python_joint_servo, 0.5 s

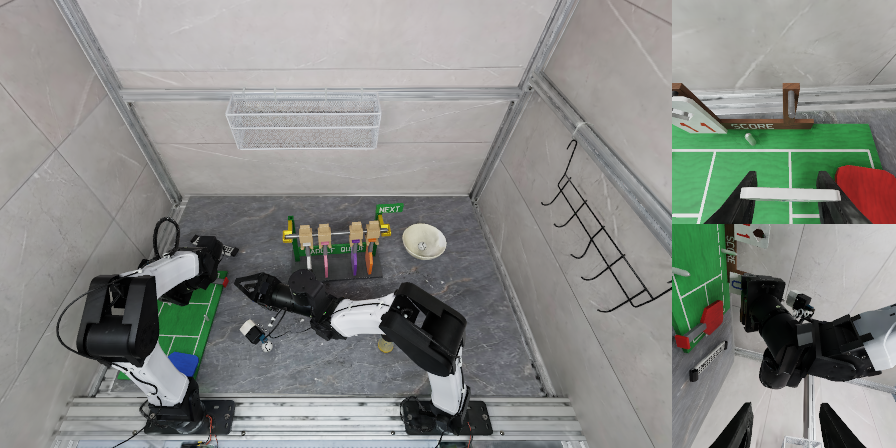R joints 59 110 57 49 -13 -106, 250 183 199, 31 95 -6, -23 14 96, 49. L joints -2 98 56 -47 -54 -89, 291 433 93, 4 80 -59, 100 -5 -1, 44. Camera -128 -44 890, 64 0 -77, 0 -100 0
right.servo_j([1.031, 1.911, 0.991, 0.857, -0.235, -1.849])
right.gripper.move(0.049)
left.servo_j([-0.032, 1.712, 0.980, -0.829, -0.943, -1.548])
left.gripper.move(0.044)

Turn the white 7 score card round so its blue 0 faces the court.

right.gripper.move(0.050)
left.servo_j([0.030, 1.713, 0.923, -0.644, -1.044, -1.416])
left.gripper.move(0.000)
